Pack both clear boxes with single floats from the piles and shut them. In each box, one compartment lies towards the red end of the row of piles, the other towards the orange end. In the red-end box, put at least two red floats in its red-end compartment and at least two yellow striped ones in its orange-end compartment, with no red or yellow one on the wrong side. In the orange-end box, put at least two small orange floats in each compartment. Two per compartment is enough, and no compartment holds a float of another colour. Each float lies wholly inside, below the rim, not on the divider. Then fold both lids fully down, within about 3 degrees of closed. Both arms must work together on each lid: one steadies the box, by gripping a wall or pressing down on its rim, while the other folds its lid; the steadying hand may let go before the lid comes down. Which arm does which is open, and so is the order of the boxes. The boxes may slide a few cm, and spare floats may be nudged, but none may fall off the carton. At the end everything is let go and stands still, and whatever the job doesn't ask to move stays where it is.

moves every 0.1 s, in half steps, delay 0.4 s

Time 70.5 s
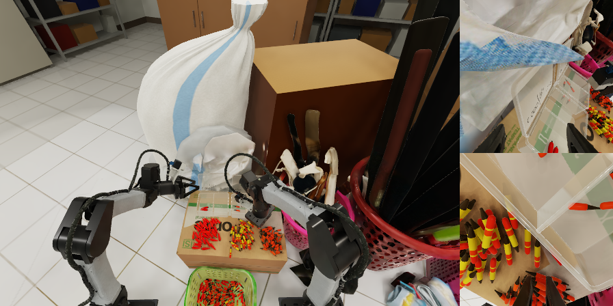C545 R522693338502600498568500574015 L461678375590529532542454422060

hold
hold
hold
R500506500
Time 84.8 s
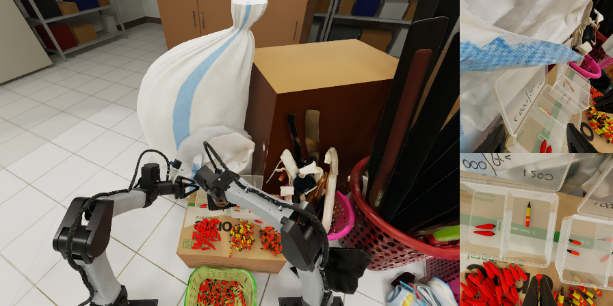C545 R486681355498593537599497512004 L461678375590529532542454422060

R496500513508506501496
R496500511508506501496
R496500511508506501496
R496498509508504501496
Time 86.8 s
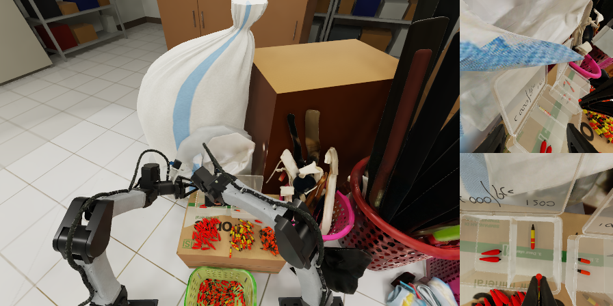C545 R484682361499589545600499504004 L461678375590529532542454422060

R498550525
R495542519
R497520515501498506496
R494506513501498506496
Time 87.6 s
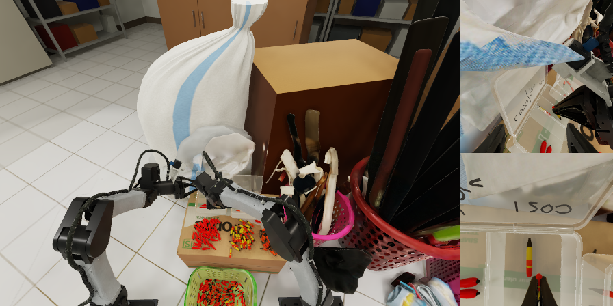C545 R484696366501589545600497504004 L461678375590529532542454422060

R494436489488454502509
R493410481486430502500
R491406471487400508506
R491410461490380514507
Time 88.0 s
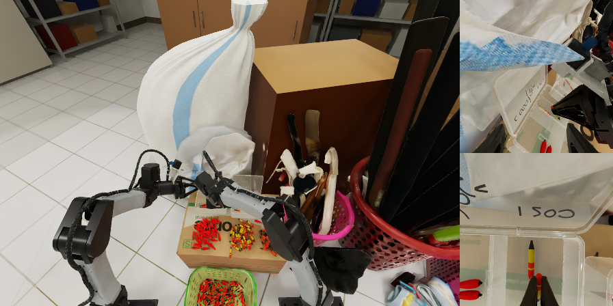C545 R484696366499590545600498506011 L461678375590529532542454422060

R489430451498362521500
R487458441504352524500
R485476438514352530500
R476472445522358541500
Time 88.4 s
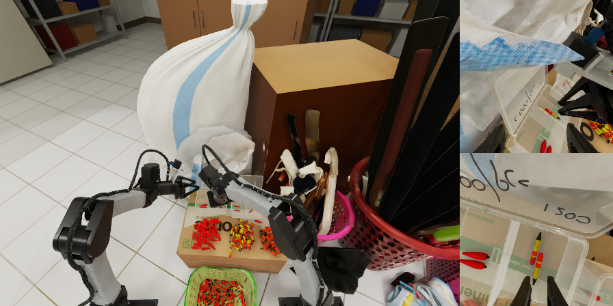C545 R484690364487593534593500536019 L461678375590529532542454422060

R471460454529378546500
R471454463531394547500
R474462468525424538500
R477468476518448529500
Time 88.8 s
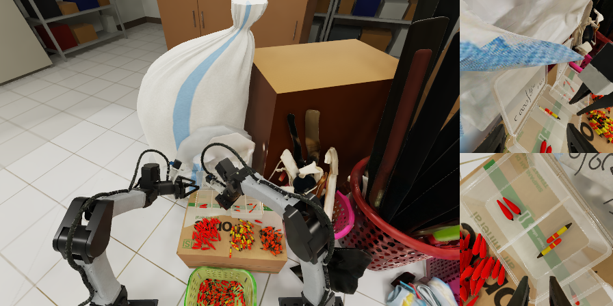C545 R486689358464592514553508584021 L461678375590529532542454422060

R481468483512470522500
R484466489509482519500
R488468492505490515500
R490466492502492514500
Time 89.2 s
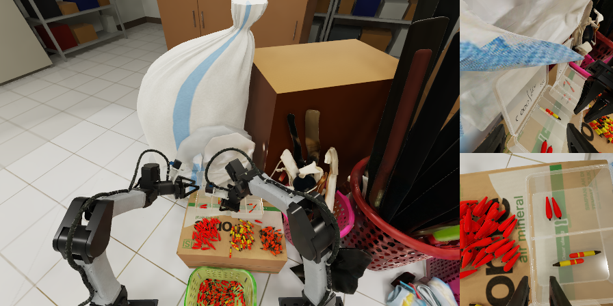C545 R485689353447584501510505599021 L461678375590529532542454422060

R493464493502494512500
R493464493502494512500
R495466495502496510500
R495472497503498508500
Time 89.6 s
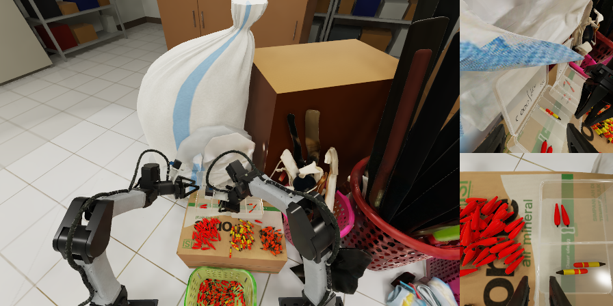C545 R484689353443582499502503600021 L461678375590529532542454422060

R498484498
R500496498
hold
R500504500
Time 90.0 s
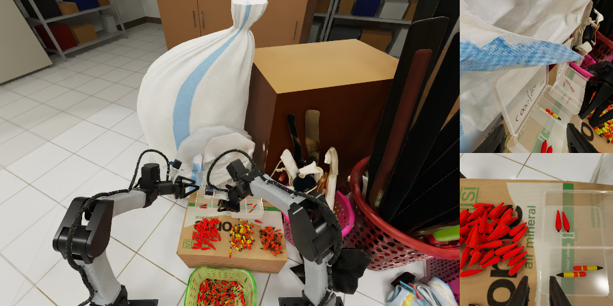C545 R483686352440580498499502600021 L461678375590529532542454422060

R500504500
R500504500
R500504500
R500504500
R500504500
R500504500
hold
R500510502
R498518502
R494530503500502500500
R492542503500504498500
R493546505
R491542508
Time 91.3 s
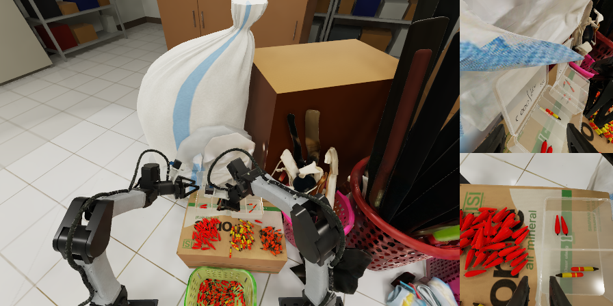C545 R483685352439579499499501600021 L461678375590529532542454422060

R491536506
R494534503
R498530500495502497495
R498528500495502497495
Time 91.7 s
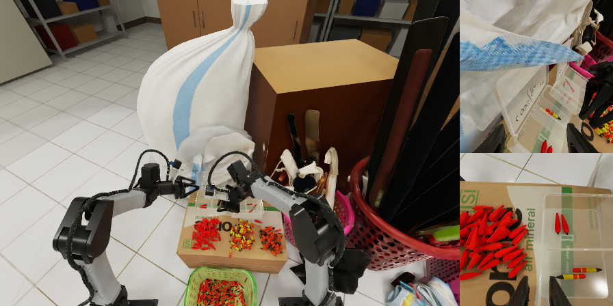C545 R483687352438579500500500600021 L461678375590529532542454422060

R498528500495502497494
R500528498495502497494
R500526498495502497494
R500516498497502496495
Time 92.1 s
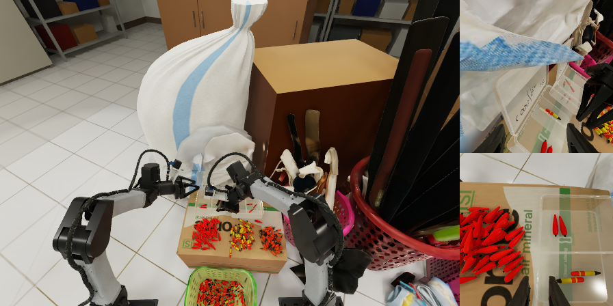C545 R482688353438578501500499600019 L461678375590529532542454422060

R498504502500500498495
R498498502500500500495
R500496502500500500495
R500496502
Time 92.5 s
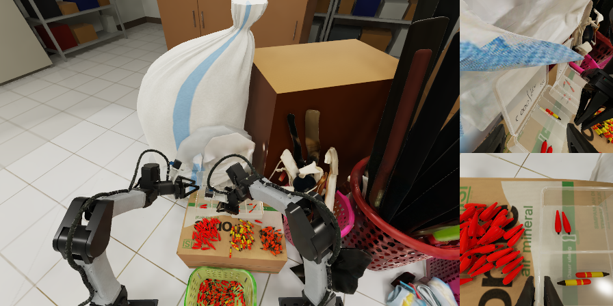C545 R482691352439579500501501600011 L461678375590529532542454422060

R500496502
hold
R500496502
R502498498500500500507
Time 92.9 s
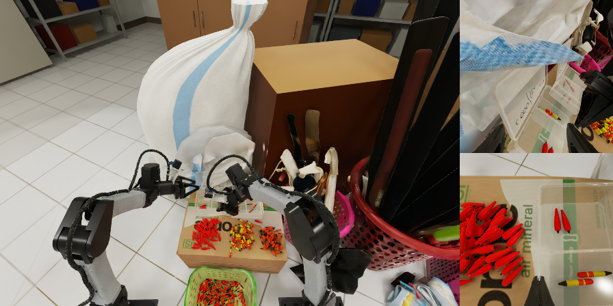C545 R482692352439579500501501600001 L461678375590529532542454422060

R503498493
R506498487
R507498481
R508498476
R510498474
R510498474
R508498478
R509498480
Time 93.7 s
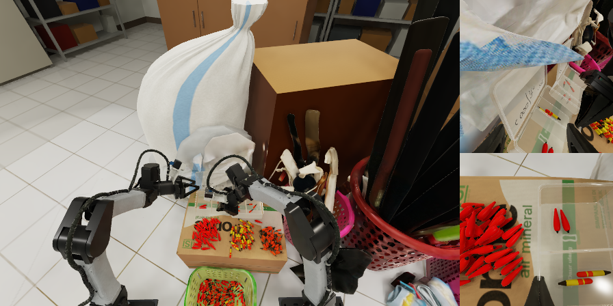C545 R482692353439579500501501600001 L461678375590529532542454422060

R509498480
R509498480
R507498482
R504498489
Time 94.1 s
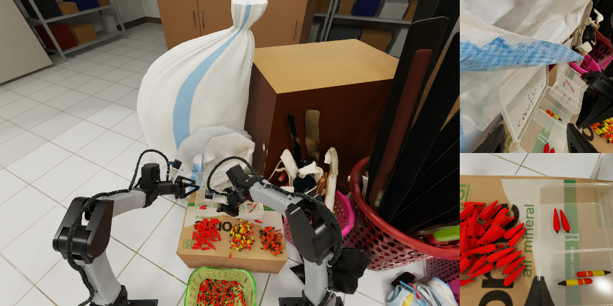C545 R482692352439579501501500600001 L461678375590529532542454422060

R503498493
R501498496
R501498496
hold
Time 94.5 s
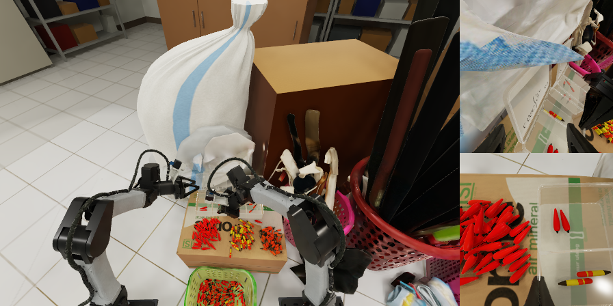C545 R483692350439579501501500600001 L461678375590529532542454422060

hold
hold
hold
hold
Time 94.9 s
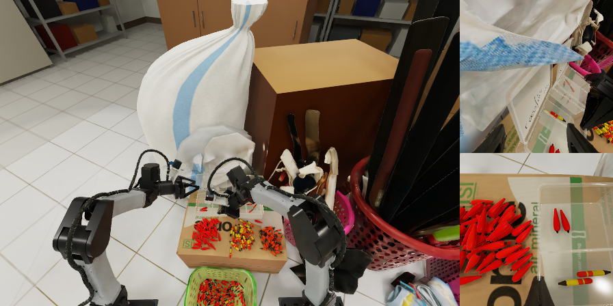C545 R483692349439579500501501600001 L461678375590529532542454422060

L498498498500496500500
L493496497500492500500
L500496498500492500500
L507494503502492500500
L518492511504494499500
L527496513
L531502517
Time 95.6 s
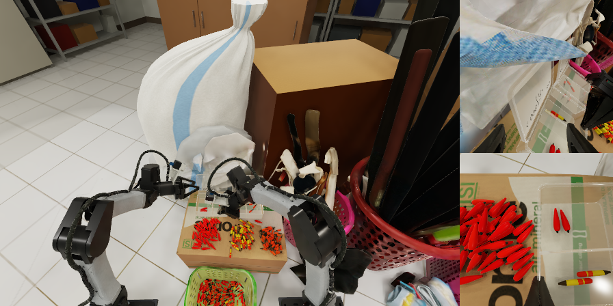C545 R483692349439579500502501600001 L461679375590529532543452423060

L530508521
L525512524
L519512525
L510506521
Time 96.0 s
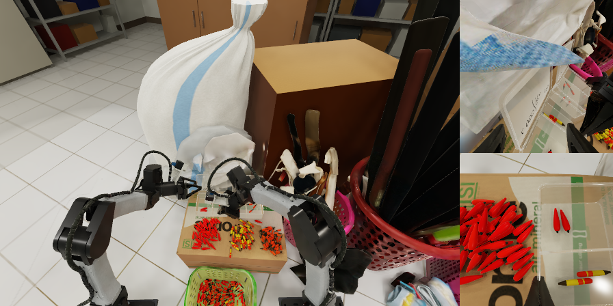C545 R483692349439579500502501600001 L464678375590529534544452424060

L504502520
L502496510504498501500
L502492502505498503500
L505488495510500512500
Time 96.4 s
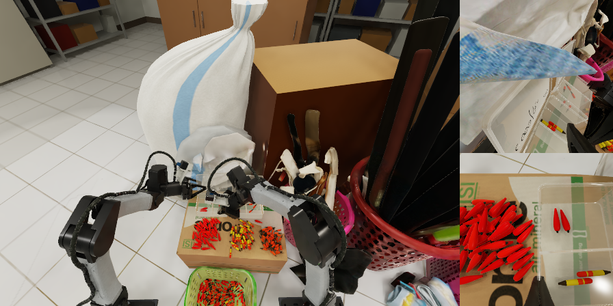C545 R483692349439579500502501600001 L468679375590529534544452424060

L506482487514502520500
L503472485519506525495
L500466488523506528495
L501464484525508528494
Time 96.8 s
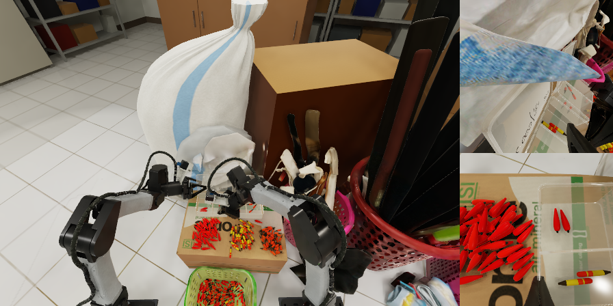C545 R483692349439579500502501600001 L468680376589530534545452424060

L503464473523510526494
L504466467518510523494
L504468467516510521495
L503470471513506514500
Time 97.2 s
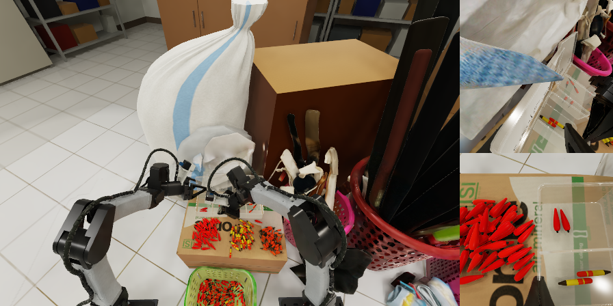C545 R483692349439579500501502600001 L469678374586537535548462421055

L502476477508504511500
L499480486505502505500
L499486492505502505500
L499490496
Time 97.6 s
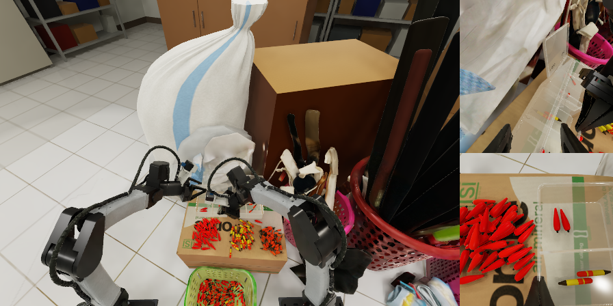C545 R483692349439580499501502600001 L469673369583544534548473417048

L500490498
L500488498
L500488500
L500486500
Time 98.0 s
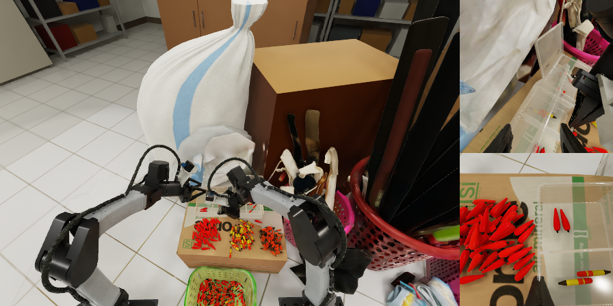C545 R483692349439580499501502600001 L469671366583545533548475416047

L500488500
L500488502
L501492504
L501494504
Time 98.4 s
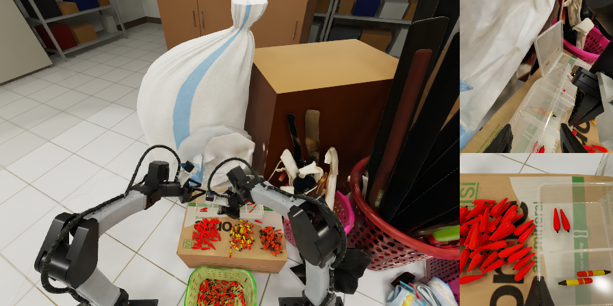C545 R483692349439580499501502600001 L469672366582546533548475416047

hold
hold
hold
L501488504
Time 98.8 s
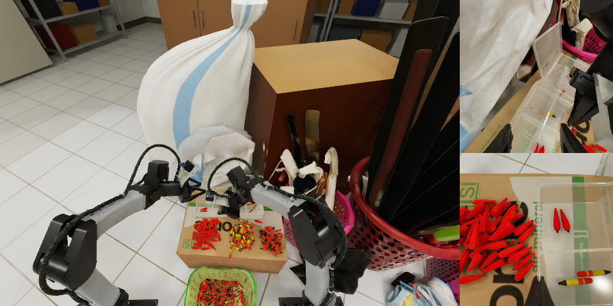C545 R483692349439580499501502600001 L469670366582546534547477415047

L499474508
R500500502500500502521 L499468504
R500500502500500502521 L500470498
R502494502500500500513 L498486490501496504500
R504488499 L500496490506494509500
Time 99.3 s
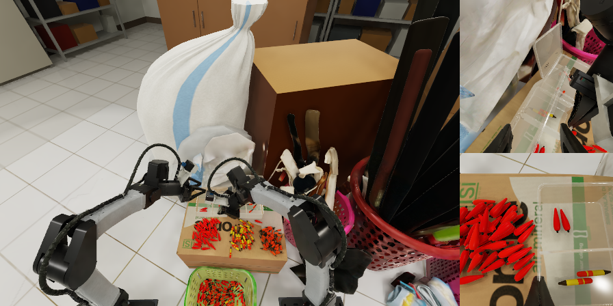C545 R483692349439579500501502600001 L469669366582545534548478415047

R517464495 L511506494513492516500
R528440489 L518516497516488521500
R551424481 L520530500516486523500
R569416479 L519538505517486525500
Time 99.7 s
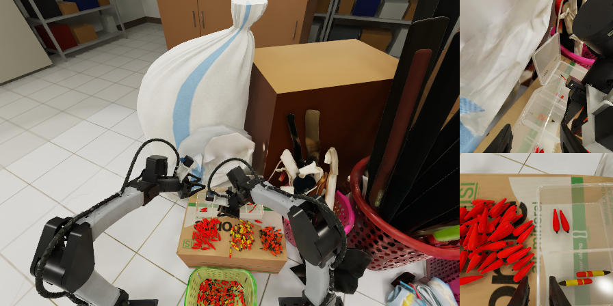C545 R483692349439579500501501600021 L469664367582545535548479415047

R598438478502498500500 L506538509511488518500
R619470472497496496500 L496534511508490511500
R634510476494494491500 L489538498503492506500
R637532479492492487500 L491542483501494504500
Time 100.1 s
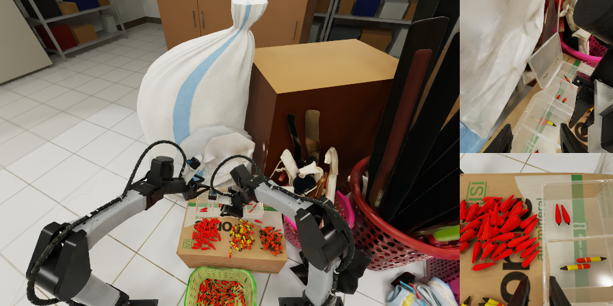C545 R488686348440580501503502600021 L474663365577549542551492415047

R611532484494490487500 L493546463
R588524482494488491500 L497540452
R549512481497486494500 L498550445
R522508478495488497500 L499564447
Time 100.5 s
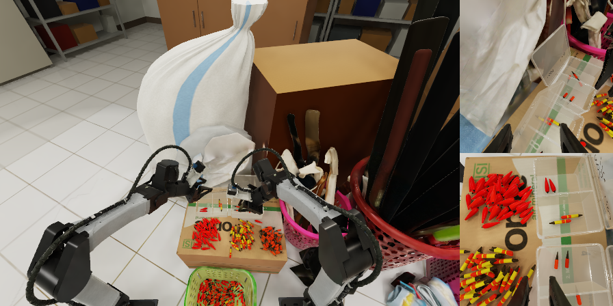C545 R504680348441580505507499600021 L475666366573551546554498416047

R506506479496490499500 L498576458
R505506481494494499500 L498580468499494496500
R503504483494494499500 L499568484501494496500
R503502485494496499500 L499558496501494496500
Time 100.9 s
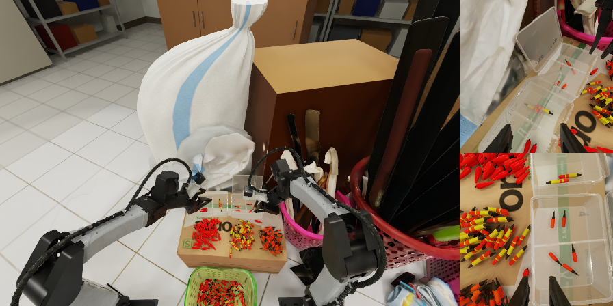C545 R520684349445584504506499600021 L475673357572552546554500416047

R502502487 L501546504501494496500
R501500494 L499540504497494496500
L498532500495496497500
L498528498496496499500
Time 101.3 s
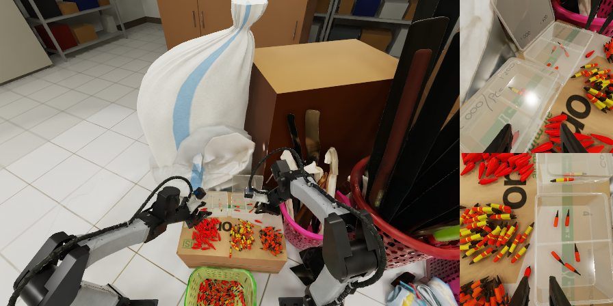C545 R520684348445584503503499600021 L474683350572553546554500416047

L497516496494496499500
L495508495492496499500
R499500504 L495496495492496499500
L495484495492498499500
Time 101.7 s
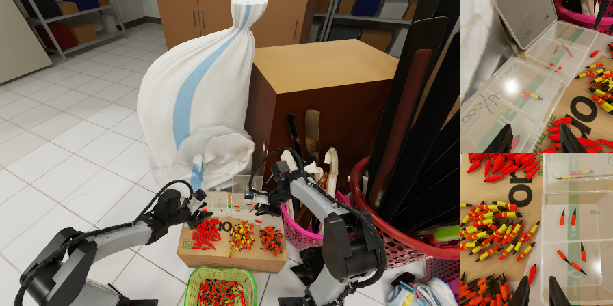C545 R521684346446584500502501600021 L475685351572550548554502416047

L510460508493500495500
L524446522492502489500
L553460543486510478538
L573482558480516469538
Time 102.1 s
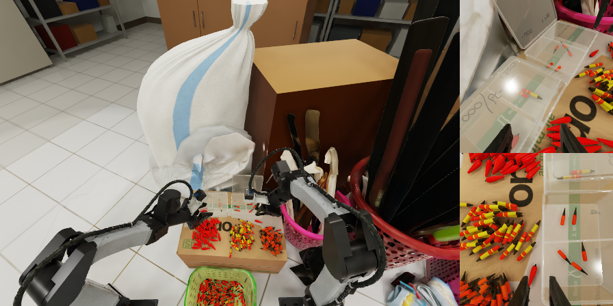C545 R521684346446584500502501600021 L475686351572551548555502416047

L589516567473520462521
L596524570474522458500
L580512559481520461500
L564494549487516464500
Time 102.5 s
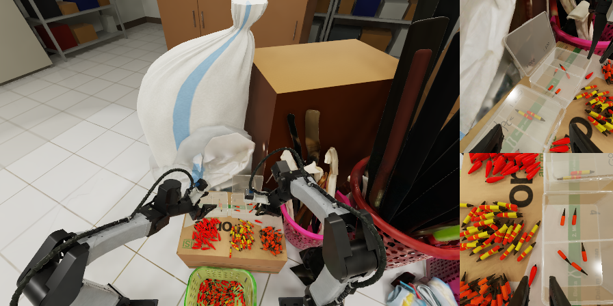C545 R521684346446584500502502600021 L479674355575546548554501416065

L537492526493510473500
L519504513495506483500
L505516503494504491500
L500522502493504495500
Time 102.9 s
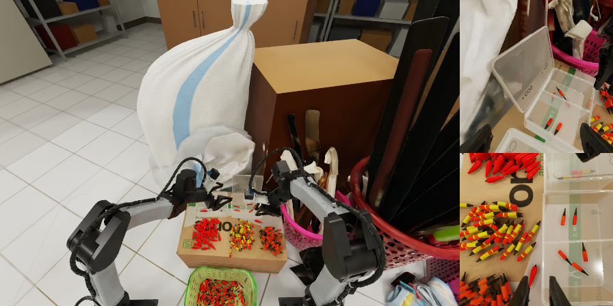C545 R521685346446584499502502600021 L493679366585539536544483412085

L500524502491502496500
L499526504491502497500
L497526505491500497500
L497526505493500497500
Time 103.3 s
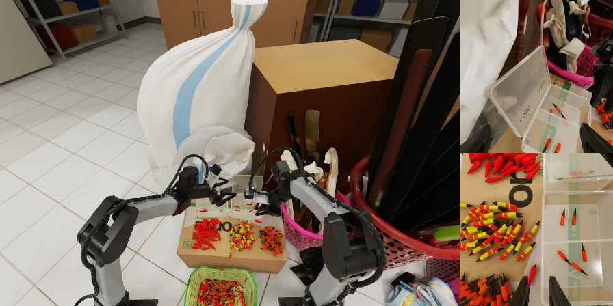C545 R521684346446584500502502600021 L498675369590530532539479410085

L497522505494500499500
L496512503
L496506503
hold
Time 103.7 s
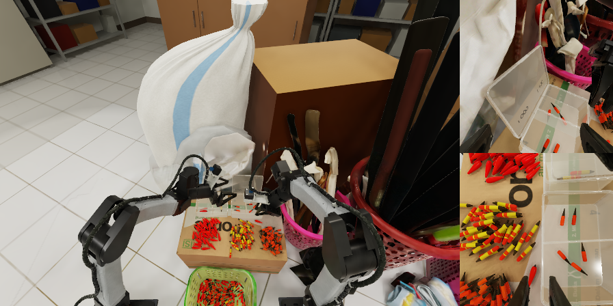C545 R521684346446584500502502600021 L499676369591529531538478410085

hold
hold
hold
hold
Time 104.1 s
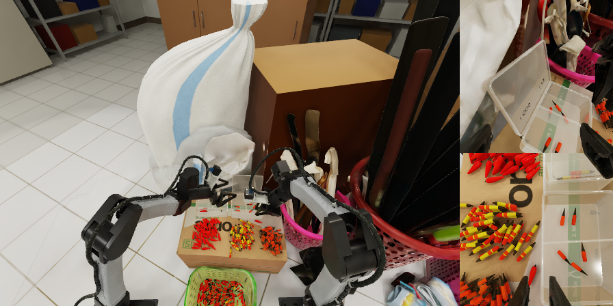C545 R521684346446584500502502600021 L498678370591529530538476411085

R498506500 L502502500
R496514501 L504502501
R492528503 L509504504
R490540502500502500500 L515504505
R491546497 L522502508
R491542494 L528498509
R491528496 L528498511
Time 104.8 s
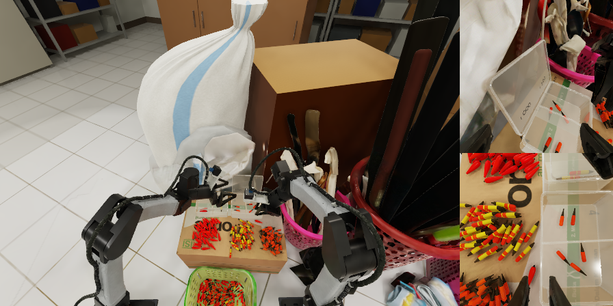C545 R521685347446584500502501600021 L498679370591530530538475411085

R493518495 L532500508502500500500
R497514492498500498495 L534500506
R498514488496500499495 L532500506
R498516486496500499494 L525498506
